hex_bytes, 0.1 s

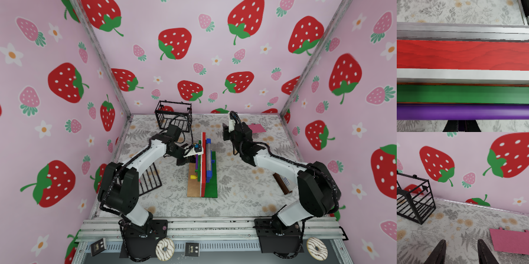R 154 632 558, -21 24 95, 97 -3 23, 36. L -18 728 396, 68 73 0, -2 1 -100, 6. Camera 878, 0 78 62, 100 0 0

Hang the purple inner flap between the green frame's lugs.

8008008008008008009D8801806805800800800FFF
